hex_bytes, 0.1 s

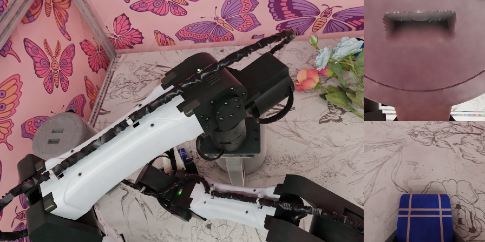R -172 683 302, -17 66 74, 97 -1 24, 51. L -13 485 238, 3 98 19, 99 -1 -12, 34. Camera 700, -20 82 54, 97 23 0

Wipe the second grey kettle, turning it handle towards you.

800800800800800800E2D800800800800800800FFF
